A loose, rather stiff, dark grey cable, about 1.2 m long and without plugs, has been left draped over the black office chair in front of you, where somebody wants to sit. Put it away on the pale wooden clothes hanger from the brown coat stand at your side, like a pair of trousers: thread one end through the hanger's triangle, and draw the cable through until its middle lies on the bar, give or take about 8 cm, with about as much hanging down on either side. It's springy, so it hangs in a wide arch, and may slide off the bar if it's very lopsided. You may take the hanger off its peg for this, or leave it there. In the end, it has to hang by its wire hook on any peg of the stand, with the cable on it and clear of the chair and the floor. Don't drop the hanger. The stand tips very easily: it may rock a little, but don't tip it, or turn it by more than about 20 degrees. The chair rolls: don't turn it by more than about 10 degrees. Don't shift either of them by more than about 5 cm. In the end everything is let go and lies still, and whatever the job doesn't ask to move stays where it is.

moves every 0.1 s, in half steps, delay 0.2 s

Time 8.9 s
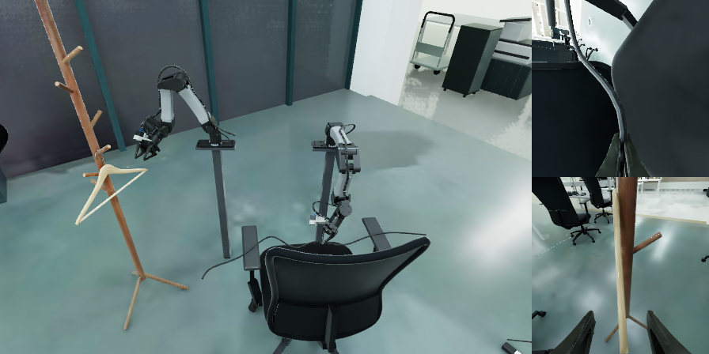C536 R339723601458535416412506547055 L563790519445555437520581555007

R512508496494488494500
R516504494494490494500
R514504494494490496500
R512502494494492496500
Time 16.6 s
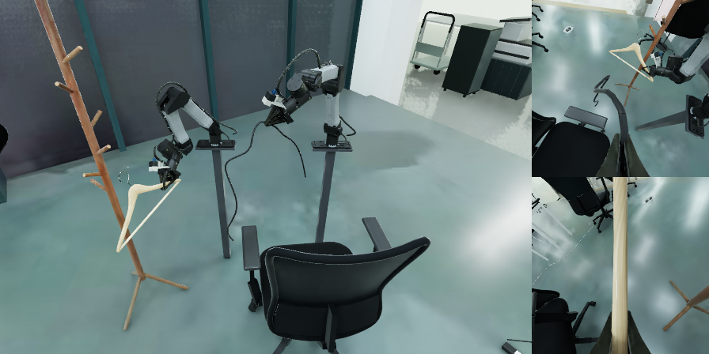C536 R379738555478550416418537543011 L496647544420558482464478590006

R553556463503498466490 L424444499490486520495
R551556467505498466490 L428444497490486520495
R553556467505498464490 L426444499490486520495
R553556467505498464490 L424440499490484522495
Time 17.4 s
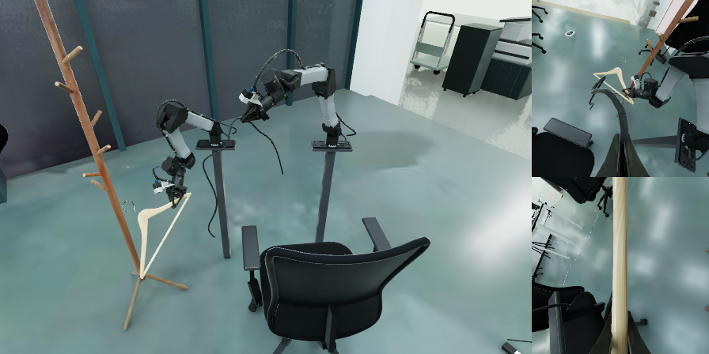C536 R393755544495557418435560546011 L472646550419554478458472586006

R582542481507494464490 L460440493488490518495
R588534483507494464490 L468442493488490518495
R588528485505496468490 L474442492488492518495
R592522487504496470490 L480446494488494516495
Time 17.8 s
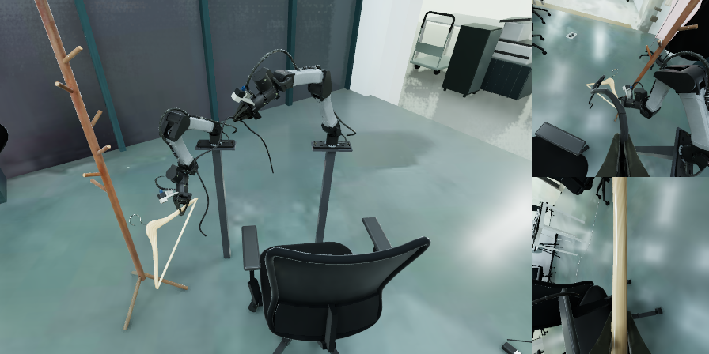C536 R402763539505560420447569549011 L465645551418552475456471585006

R592514489504498472490 L486446492488496516495
R586508489502500476490 L492446492488496516495
R564506491500500482490 L494446492488496516495
R552506495500502484490 L492446492488498514495
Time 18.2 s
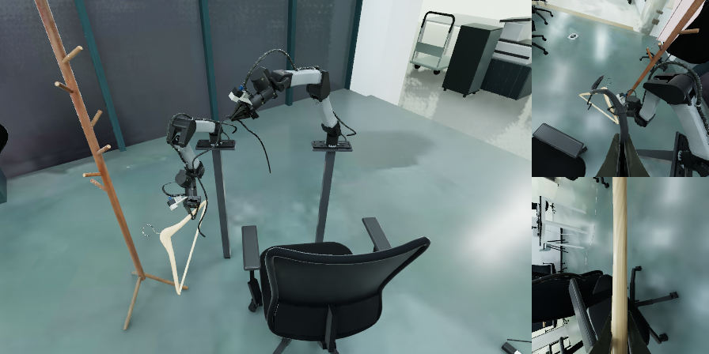C536 R417766537515561423457575551011 L463645551418551474454470584006

R544506497500502486490 L494446494486498514495
R544504497500500488490 L494450494488498514495
R542504495500498492490 L496466498492498510495
R538504497500496494490 L500476500494500506495
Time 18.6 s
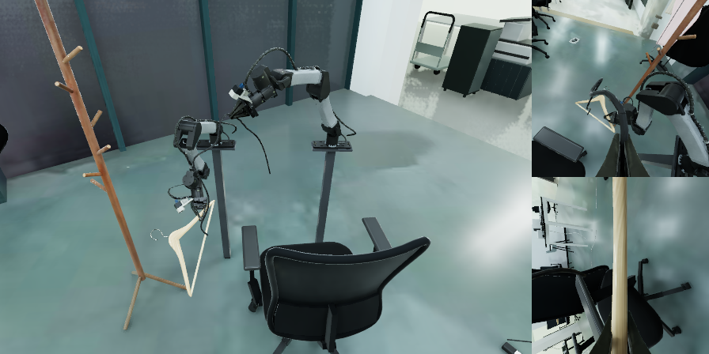C536 R425767536519561423466578553011 L462642550417548472454471584006

R530504498500498496490 L502484504
R524504500500498496490 L504486504
R524506502 L504490504
R524506502500496496490 L506490504
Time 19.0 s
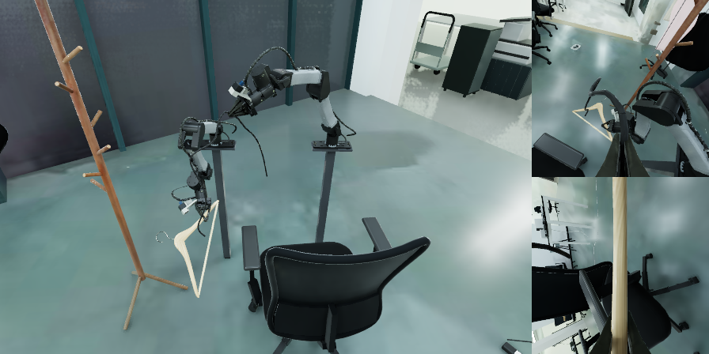C536 R430767535522560423469579553011 L461640549416545470455471584006

R526506502 L506490504
R520504502 L504492504
R516504502 L504492504
R510504502 L504498502
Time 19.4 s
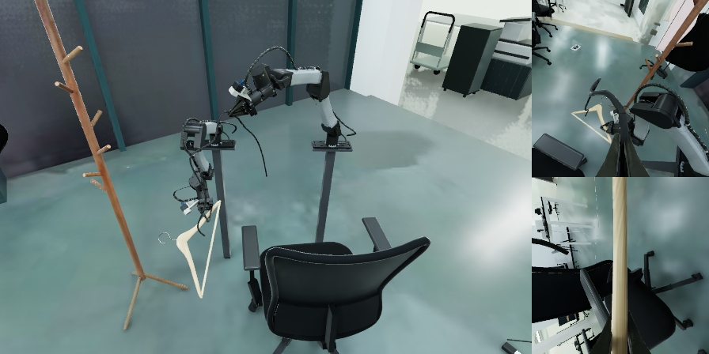C536 R433767535523560424472579554011 L461639550416544470455472584006

R508504504 L502502502
R508504504498494502490 L500506502
R508504504498494502490 L500508500
R508504504498494502490 L500508500
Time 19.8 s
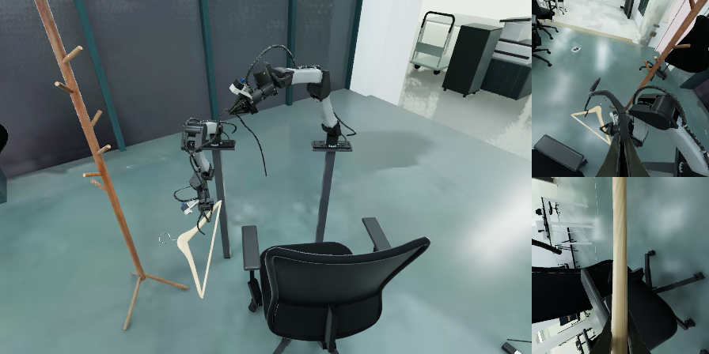C536 R433767535523560423473580554011 L462637550415543469455472585006

R506502502498494502490 L500508500
R504498500 L500508500
R504498500 L500508500
R504498500 L500508500
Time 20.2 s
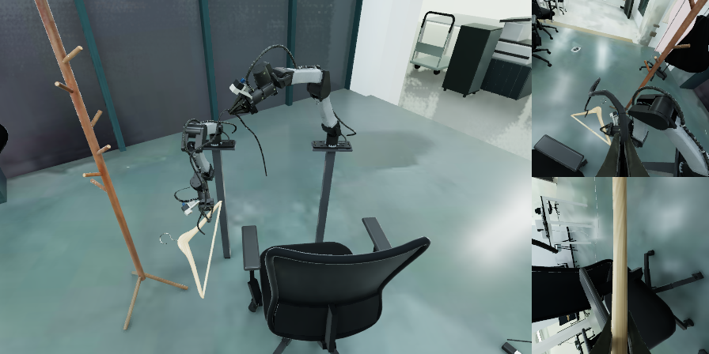C536 R434768535523560424472579554011 L462637550415543469455472585006

L500506500
hold
hold
hold
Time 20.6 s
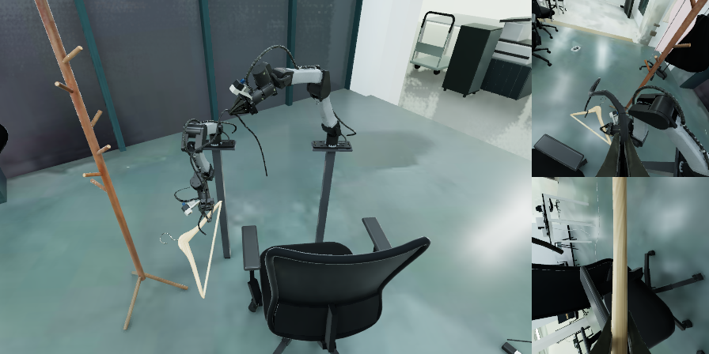C536 R434768535524560423471580553011 L462638550415544470455472585006

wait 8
R506472492498498500490
R514442482494494498490
R516412480492490496490
R514384472488488496490
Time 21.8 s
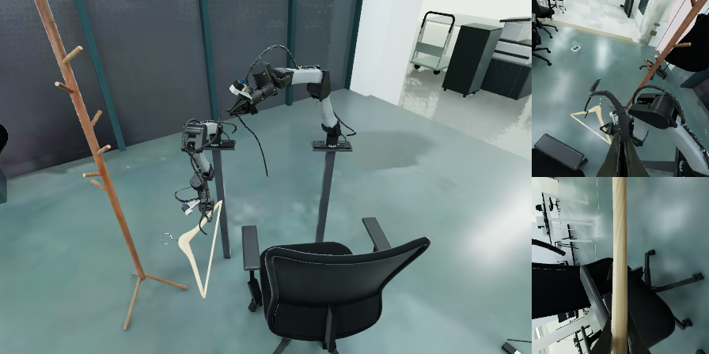C536 R435767536525560424471580553011 L462638550416544470455472585006

R506374476486488498490
R500380490490488500490
R496388504496486500490
R494390512498486500490
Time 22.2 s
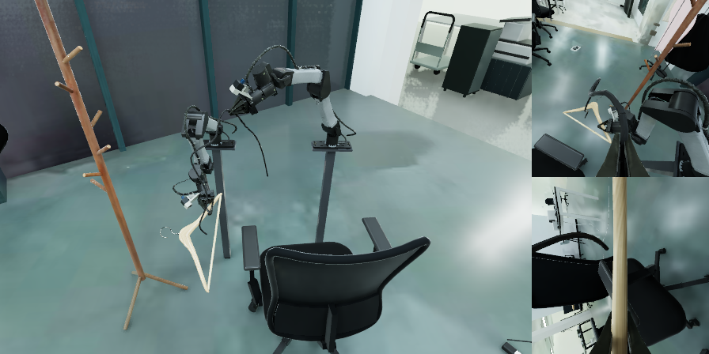C536 R437751532530554421469583546011 L462638550416544470455472585006

R490384518496482500490
R494382524494478500490
R497380534494472502490
R503378542492466502490
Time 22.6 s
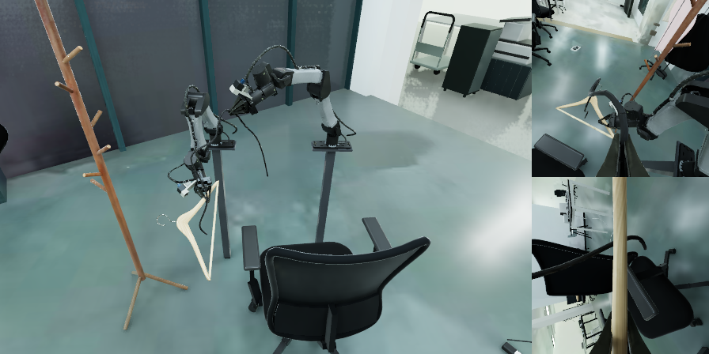C536 R436732531535550421466586538011 L462638550416544470455472585006

R505376548492462502490
R505376552490458502490
R497376548488456504490
R489372544484454506490
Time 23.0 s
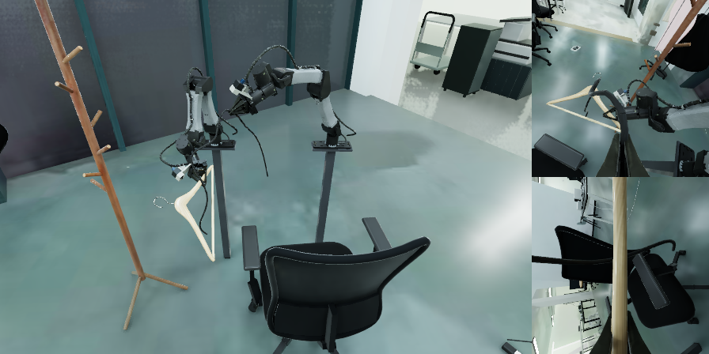C536 R434711535545544422459588526011 L462638550416544470455472585006

R481372542480454506490
R477374544478452508490
R479380548476450508490
R483380550474450508490
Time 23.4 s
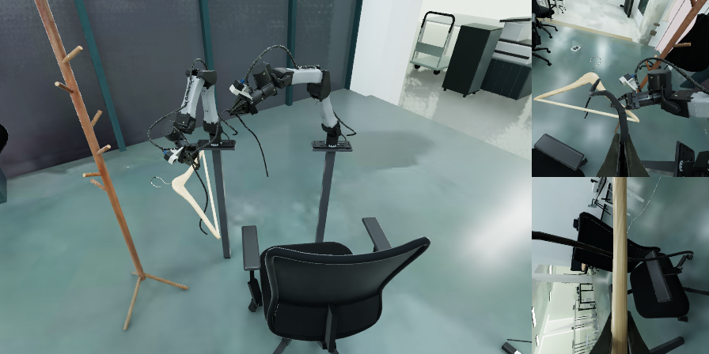C536 R428691537556538426451587508011 L462638550416544470455472585006

R505392552474452508490
R525410550476454508490
R551432551478456508490
R563438545478460510490
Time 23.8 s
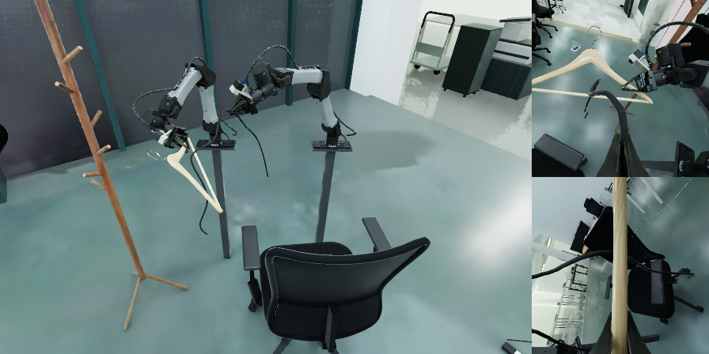C536 R421672538565534433441579483011 L462638550416544470455472585006

R571440539474464512490
R577436533472466514490
R573426533468468515490
R567410535464472517490
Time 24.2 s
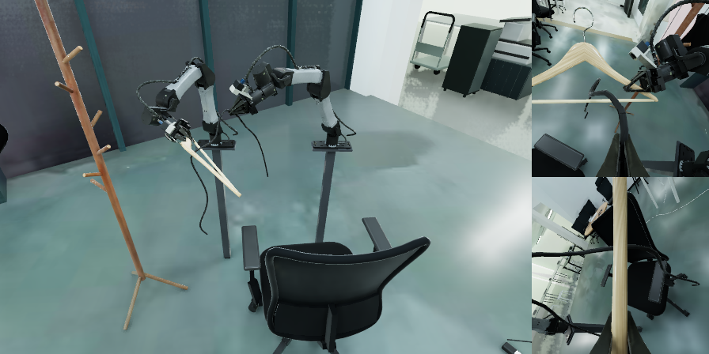C536 R427666541573535441437569463011 L462638550416544470455472585006

R557398537462476521490
R551398541466480521490
R541400543470484522490
R537406547474486522490
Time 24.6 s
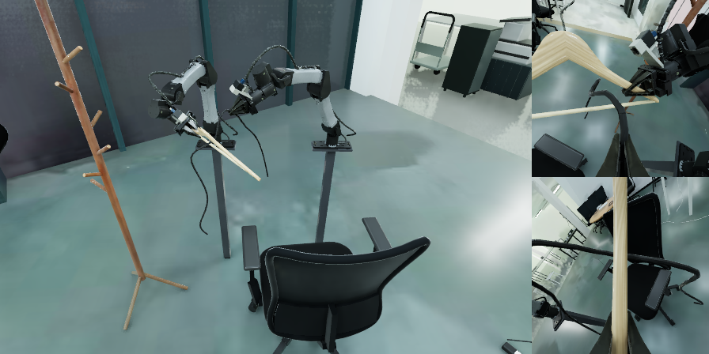C536 R436657543577534446437553443011 L462638550416544470455472585006

R535408549476488522490
R535410553476488524490
R537410553476488524490
R535410555478488524490
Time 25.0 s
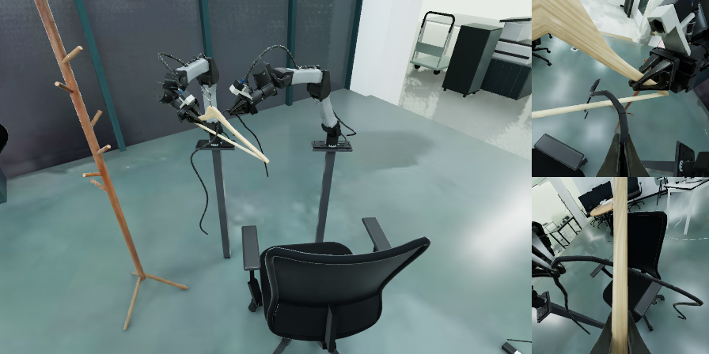C536 R440644545576535445435533431011 L462638550416544470455472585006

R527438548488492514490
R519464542496496506490
R513488534
R512492530506498496490
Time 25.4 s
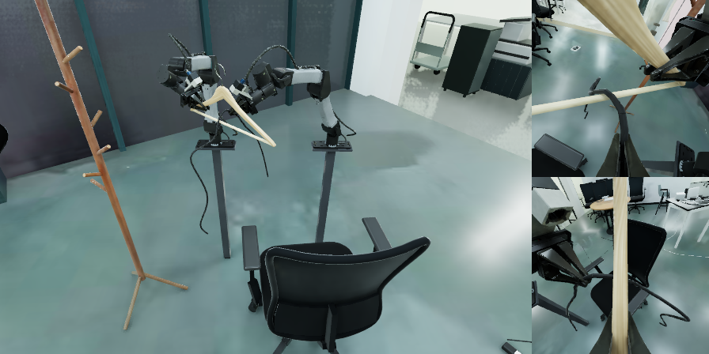C536 R443632548574537444436514425011 L462638550416544470455472585006

R512492528506498496490
R512490528506498494490
R512490524506498496490
R510490520
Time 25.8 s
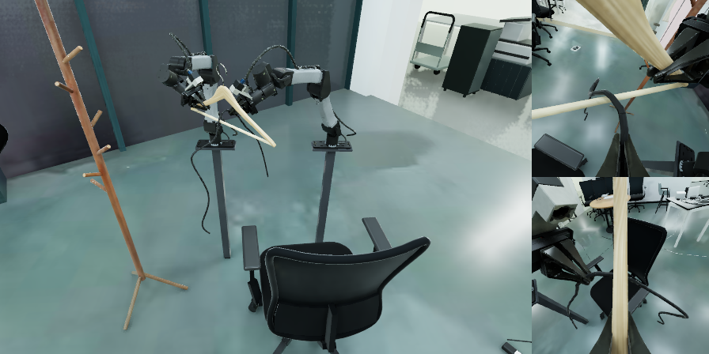C536 R443632549574538444436514425011 L462638550416544470455472585006

R506492512
R504492504
R502492500
R502494498
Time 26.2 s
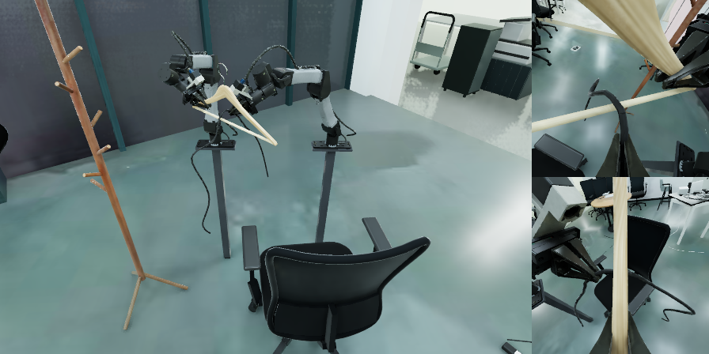C536 R444632552574539445436516425011 L462638550416544470455472585006

hold
hold
hold
hold
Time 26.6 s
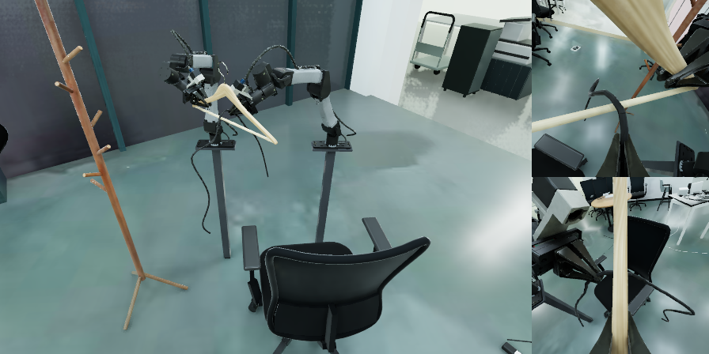C536 R444631552574539445436516425011 L462638550416544470455472585006

hold
hold
hold
hold
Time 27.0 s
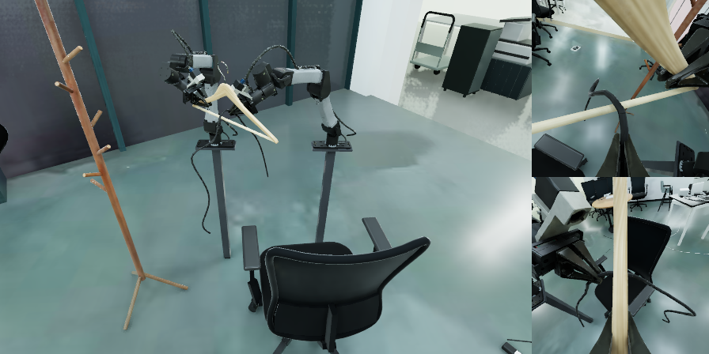C536 R445631552575538445437516424011 L462638550416544470455472585006

R496498494
R496494492
R494490492 L500500500500500500514
R494494494 L500500500500500500514
R496500496 L500500500500500500534
L500500500500500500524
L500500500500500500513
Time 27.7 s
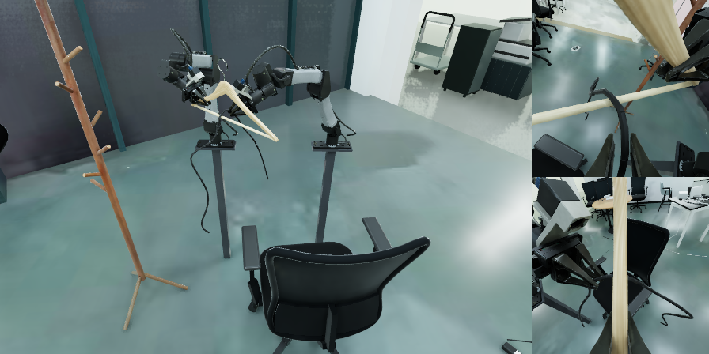C536 R444629551575538445437515424011 L462638550416544470455472585024

hold
hold
hold
L524484508500500500506
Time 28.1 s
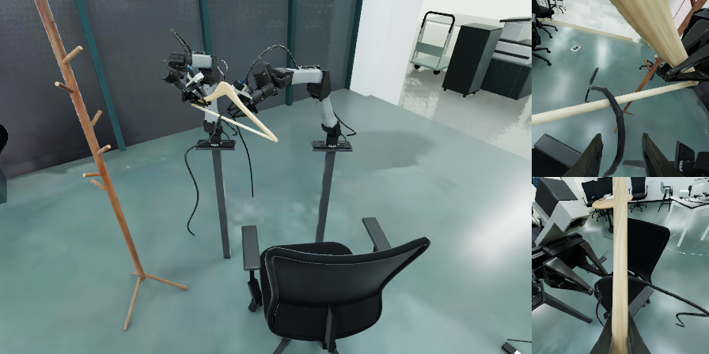C536 R444629551575538445437516424011 L462638550416544470455472585042

L548468519500500500506
L552466523
R490504504498504500490 L566454523498500500507
R480506510498508500490 L572454517496502502507
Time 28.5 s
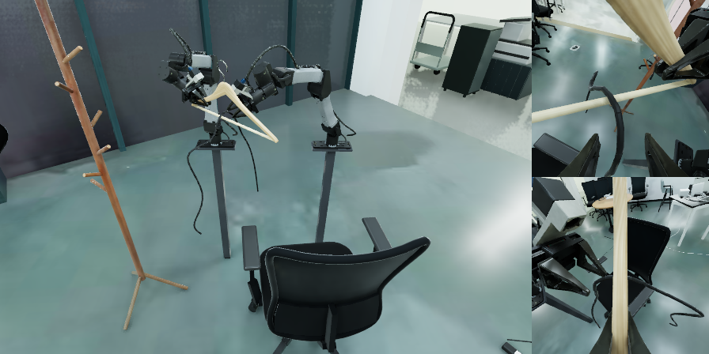C536 R444629551575538446437516424011 L463637551415544471456472585048

R466514517498516500490 L564480505496504500505
R452518525496522500490 L552498493494508500500
R441518535494528502490 L528516476490512504500
R431516537492532504490 L511526466484514506500
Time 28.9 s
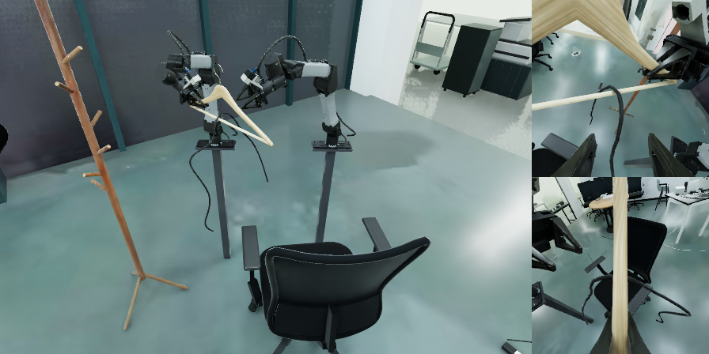C536 R441632552572539443433518428011 L472629553414541470457473586055

R450512527492524504490 L502520474486512508500
R448516525494526504490 L498508476484514510500
R442522527494528504490 L494504474482514512500
R433528533496530502490 L497510468482514510500
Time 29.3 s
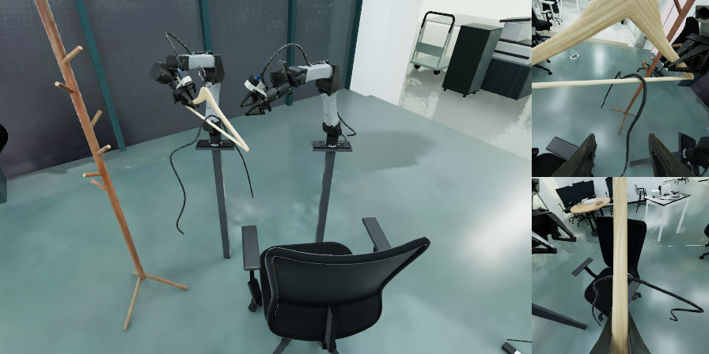C536 R430635557562538431423516439011 L475634548412538472462476589055

R425530535494534504490 L495526462484514508500
R427530535494532504490 L491536460484514508500
R433532535494530506490 L489546460486514506500
R435534533492530506490 L489548458488514506500
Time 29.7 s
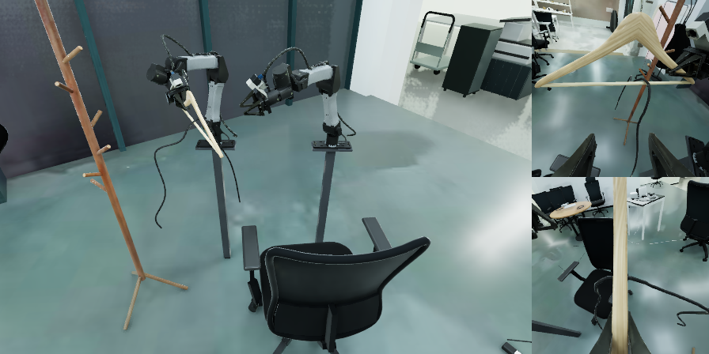C536 R419640562549538421413516454011 L475632544408529475469483593055

R439540533492530506490 L491542458486514506500
R443540531492528506490 L493538460486514506500
R444544529492528506490 L495540462486514506500
R444548529492530508490 L493542462486514508500
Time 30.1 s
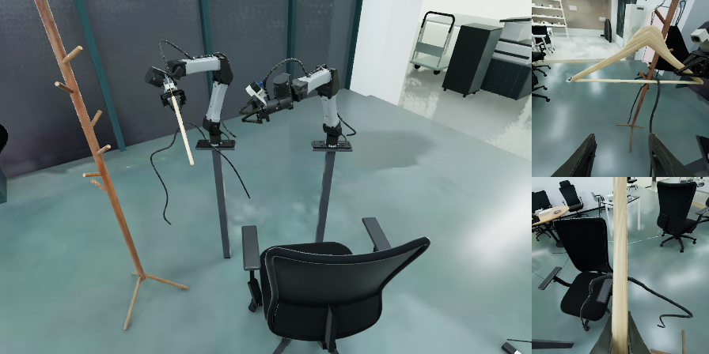C536 R407647568533538414406515470011 L473636538405524478475489596055

R448552529494530506490 L493542462488514508500
R450554527494530506490 L494536474492510504500
R448558525494530508490 L498530484496506500500
R448566527494532508490 L500520494
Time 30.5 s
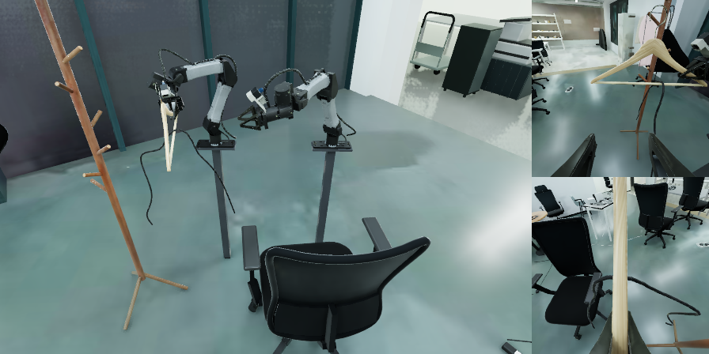C536 R399656573519537409402514486011 L472639533403518482481495598055

R448570527496532508490 L500514496
R448570525496532510490 L502518494
R448570525498534510490 L502520494
R458548517498526512490 L502520494
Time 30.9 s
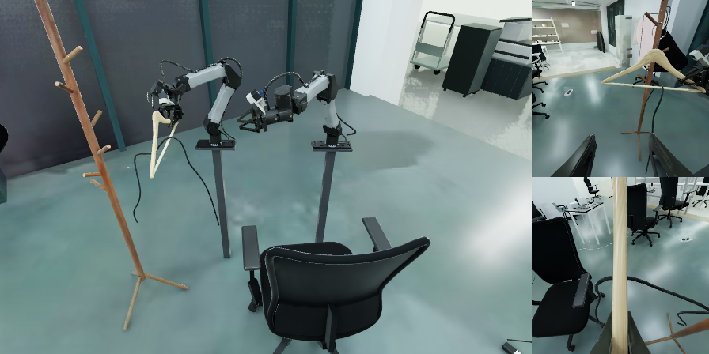C536 R393667578505535407401514500011 L472640532403517484483497599055

R454546519498528512490 L502520494
R450550521498530514490 L502520494
R446568527498534512490 L500516496
R456552521500528510490 L500510498
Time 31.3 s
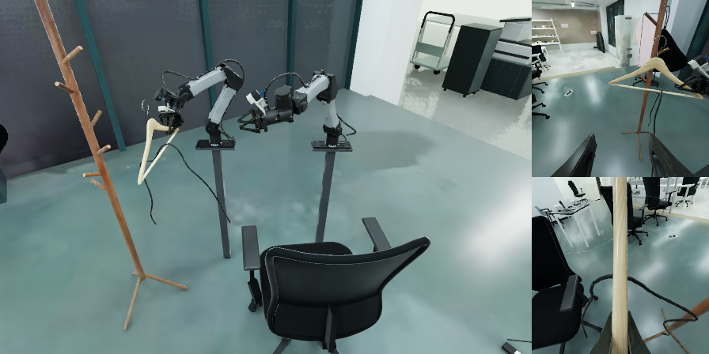C536 R388677581494535406402514511011 L472640532403517484484498599055

R450548517500528512490
R442550515498528514490
R438568519500530512490
R432572517500530510490
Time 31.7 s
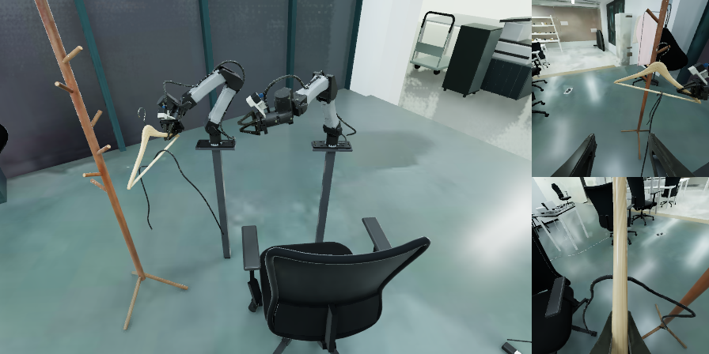C536 R384687584484534407403513522011 L472642531403518484483497599055

R426562511500530516490
R428546505498526520490
R426540497498524522490
R420534489496520524490
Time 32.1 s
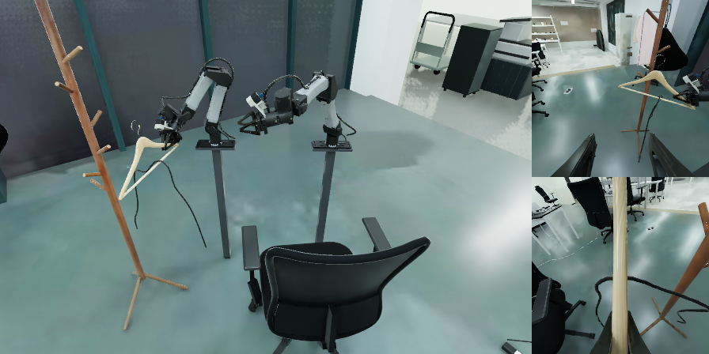C536 R377702586476537410407517531011 L472642531403518484483497599055

R428524489496518522490
R428514475496514522490
R421498461496512526490
R427492461496510526490
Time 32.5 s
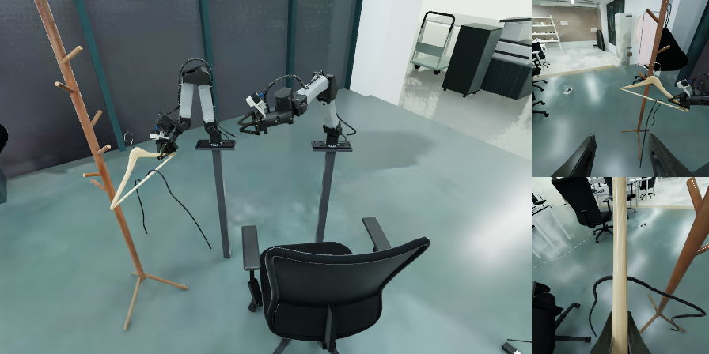C536 R370714585471538412409519538011 L472642531403518484483497599055

R435496465498512522490
R444496471498512518490
R446496471498510514490
R458494481498510512490
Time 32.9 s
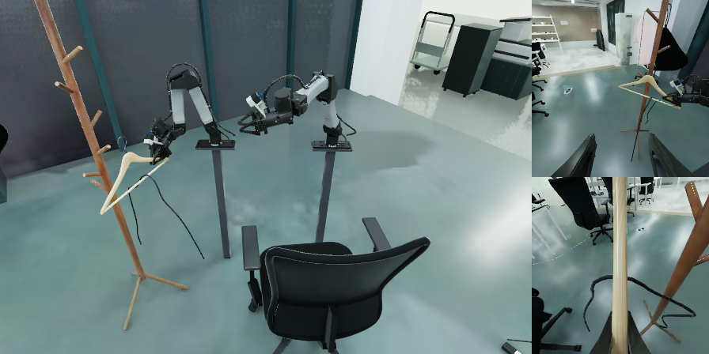C536 R362717578470535411408514537011 L472642531403518484483497599055

R464492485498512512490
R470492486498512510490
R470494484500510510490
R468492485500510510490
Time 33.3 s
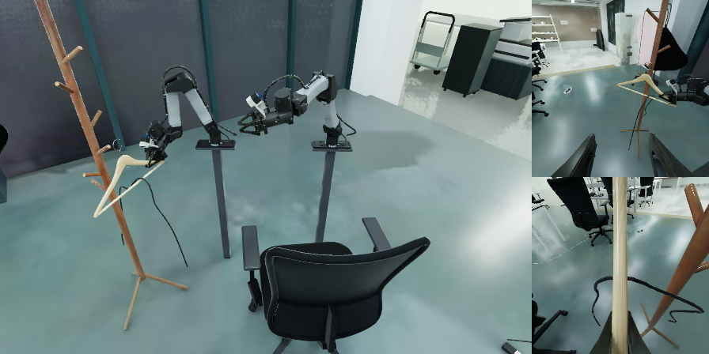C536 R358718574469534411408512537011 L472642531403518484483496599055

R472490490498510510490
R474494490500512508490
R476494490500512506490
R474492488500512508490
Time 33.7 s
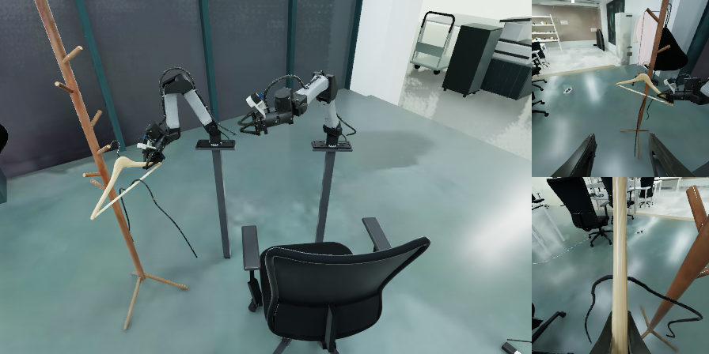C536 R356718572469534411408512536011 L472642531403518484483496599055

R476490494498512508490
R480494498498512506490
R482492502498510506490
R482488502498510508490
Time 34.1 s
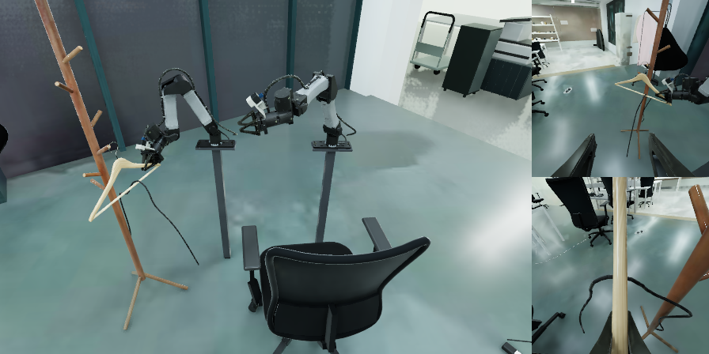C536 R355719570469534411408512537011 L472642531403518484483496599055

R482486502498510510490
R484488502500510510490
R486488502500508508490
R490492502500506506490
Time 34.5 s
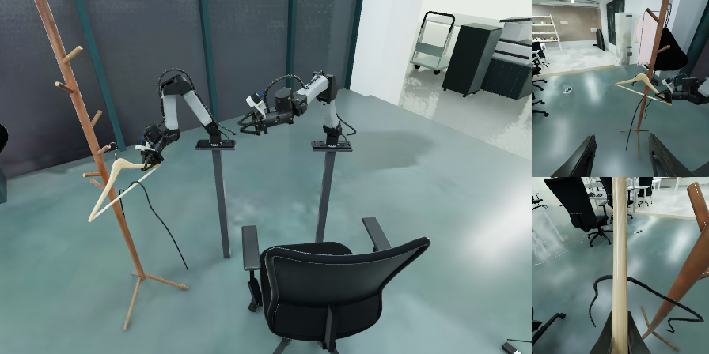C536 R355719570468534412408512538011 L472642531403518484483496599055

R496494502498504504490
R498494500
hold
R506502500
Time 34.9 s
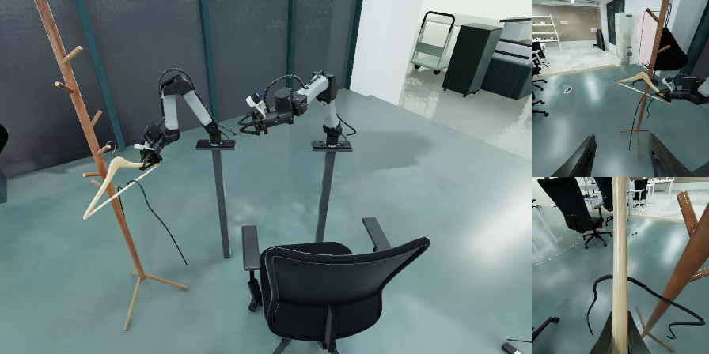C536 R353718570464533413409509541011 L472642531403518484483496599055

R506504502
R504504502
hold
hold
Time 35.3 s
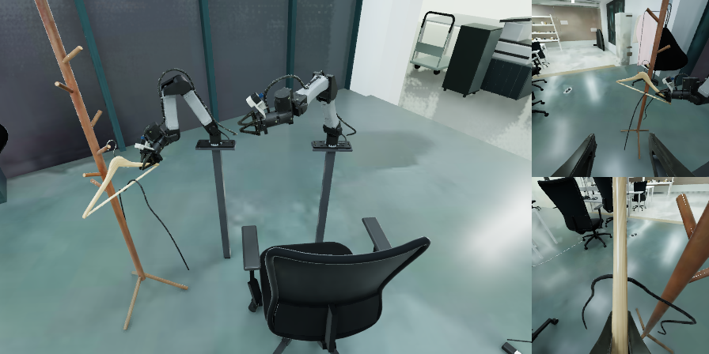C536 R353717570464532413409509541011 L472642531403518484483496599055

hold
hold
hold
hold
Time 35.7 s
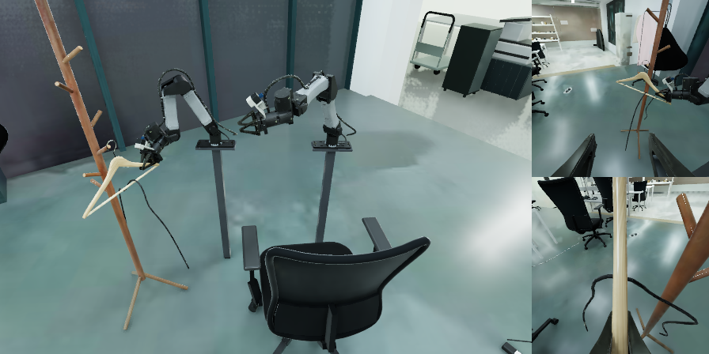C536 R353717570464532413409509541011 L472642531403518484483496599055

hold
hold
hold
hold
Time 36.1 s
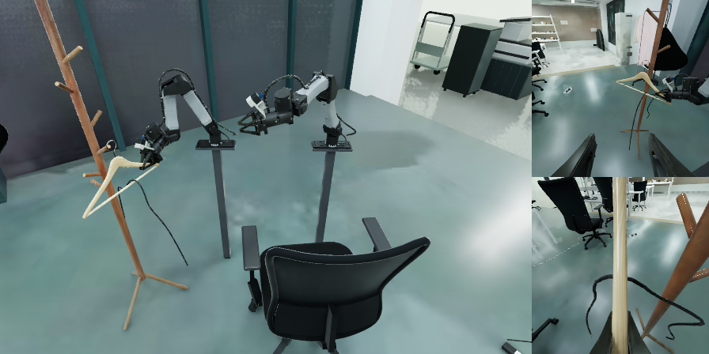C536 R353717570464532413409509541011 L472642531403518484483496599055

hold
hold
hold
hold
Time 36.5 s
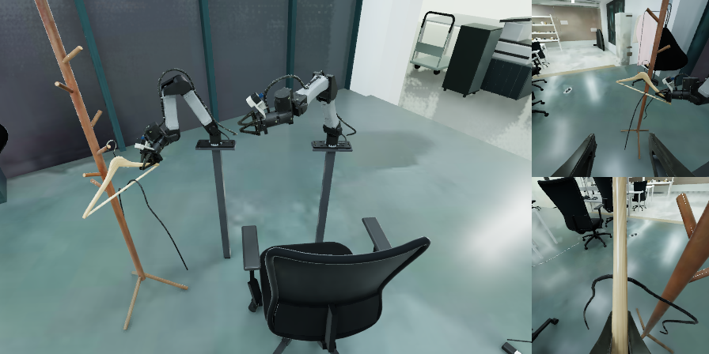C536 R353717570464532413409509541011 L472642531403518484483496599055

hold
hold
hold
hold
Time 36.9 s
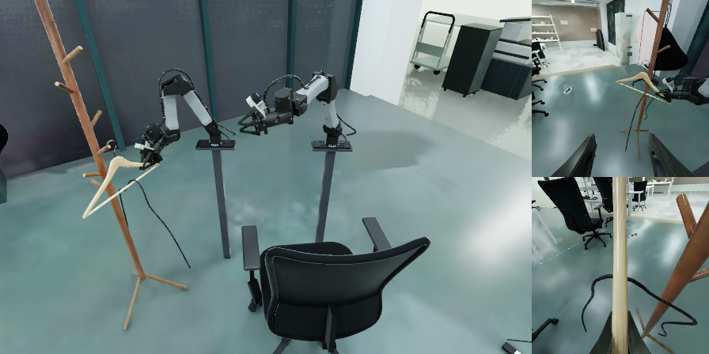C536 R353717570464532413409509541011 L472642531403518484483496599055

hold
hold
hold
hold
